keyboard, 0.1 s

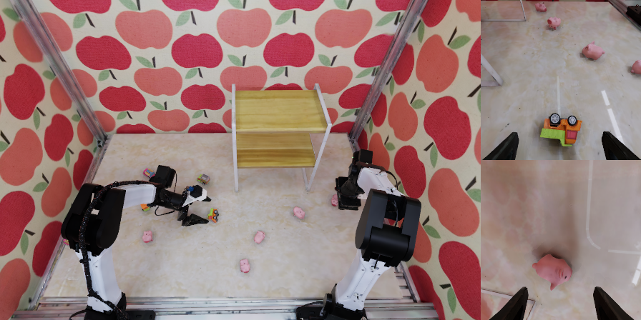R 367 834 492, 2 97 24, -6 24 -97, 67. L -121 836 447, 88 47 -4, -3 -2 -100, 83. Camera 890, 0 78 63, 100 0 0

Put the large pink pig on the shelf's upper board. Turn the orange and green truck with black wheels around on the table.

R> r2 i1 q2 l3
